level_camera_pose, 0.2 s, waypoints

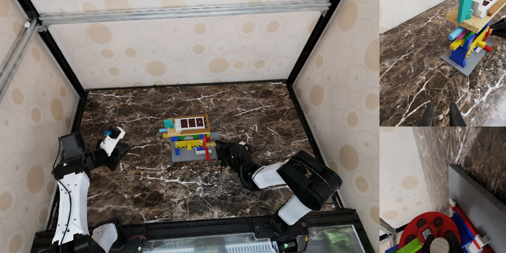R 121 856 460, -42 40 82, -3 89 -45, 15. L -233 726 376, 59 53 61, 72 0 -69, 19. Camera 927, 0 84 54, 100 0 0
R530714365458540582497589455015 L442681344559553561572500431019

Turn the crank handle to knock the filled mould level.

R524709363448535578496590457013 L442682344559553561572500431019
